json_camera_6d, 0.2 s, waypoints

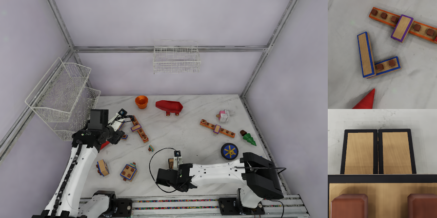R 68 327 801, -1 21 98, 100 -6 2, 63. L -237 99 765, 2 1 100, 80 60 -2, 70. Camera 878, 0 -65 -76
{"right": {"position": [0.068, 0.327, 0.801], "rotation": [-0.059, -0.976, 0.210, 0.998, -0.056, 0.019], "gripper": 0.063}, "left": {"position": [-0.237, 0.099, 0.765], "rotation": [0.597, -0.802, -0.001, 0.802, 0.597, -0.023], "gripper": 0.070}}

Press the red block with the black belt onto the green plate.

{"right": {"position": [0.063, 0.327, 0.805], "rotation": [-0.054, -0.982, 0.179, 0.998, -0.047, 0.042], "gripper": 0.022}, "left": {"position": [-0.237, 0.099, 0.765], "rotation": [0.596, -0.803, 0.000, 0.803, 0.596, -0.022], "gripper": 0.069}}
